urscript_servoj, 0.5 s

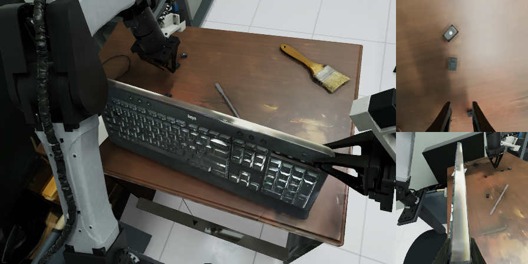R joints 6 86 48 -32 -69 -54, 261 -44 169, 2 94 -33, 97 -10 -23, 23. L joints 14 132 110 -63 4 22, 455 331 51, 9 -5 -99, -15 -99 4, 27. Camera 72 9 570, 39 31 -87, 35 -92 -17
servoj([0.1106, 1.5021, 0.8461, -0.5571, -1.2048, -0.9483]) # right
rq_move(193) # right
servoj([0.2477, 2.3032, 1.9180, -1.1045, 0.0688, 0.3896]) # left
rq_move(181) # left

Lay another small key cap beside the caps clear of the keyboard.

rq_move(222) # right
servoj([0.2268, 2.1430, 1.6370, -1.0623, 0.0131, 0.1056]) # left
rq_move(145) # left
